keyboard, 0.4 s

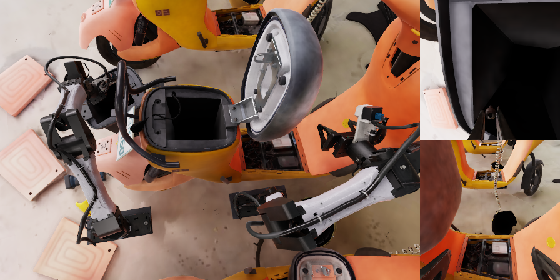R 408 584 205, -13 55 83, 99 3 14, 92. L -415 959 473, 0 91 42, 60 34 -72, 12. Camera 1321, 8 96 26, 100 -8 0

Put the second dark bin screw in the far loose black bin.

L> f48 x6
